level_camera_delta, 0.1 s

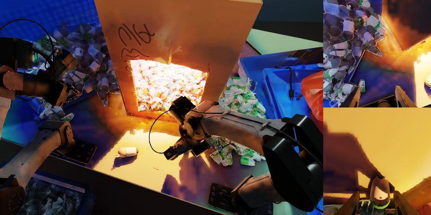R 116 716 246, 6 100 3, -51 1 86, 52. L -283 536 364, 33 83 45, 81 0 -58, 52. Camera 1107, 0 87 49, 100 0 0

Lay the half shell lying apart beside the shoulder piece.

R500500500500500500501 L502496498501502499500
